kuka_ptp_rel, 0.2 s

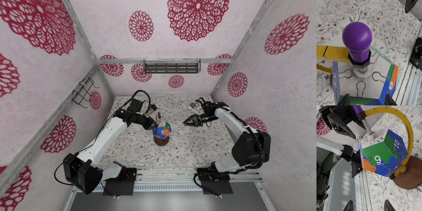R joints 4 94 77 -82 -72 -49, 254 -121 244, -13 94 -31, 66 -15 -73, 36. L joints -24 79 72 -52 39 14, 253 78 237, 12 -73 -67, -78 -49 40, 41. Camera -56 59 799, 64 0 -77, 0 -100 0

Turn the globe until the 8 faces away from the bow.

R: GRIP(36.0)
L: PTP_REL {A1 -0.07, A2 0.26, A3 0.19, A4 -0.17, A5 0.03, A6 -0.19}
L: GRIP(42.0)
